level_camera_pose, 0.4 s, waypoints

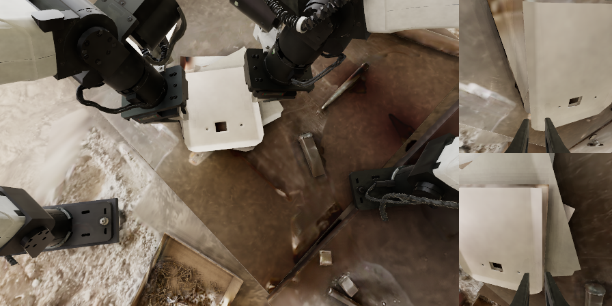R 50 449 202, -25 97 -5, 96 25 10, 16. L -95 451 167, 29 95 -7, 95 -29 10, 17. Camera 516, -1 98 21, 100 1 0
R512612300475597495596525510016 L476613292529595493595471510017

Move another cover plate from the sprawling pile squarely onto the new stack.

R513614300472596496595528512016 L476614296529596503595471512016
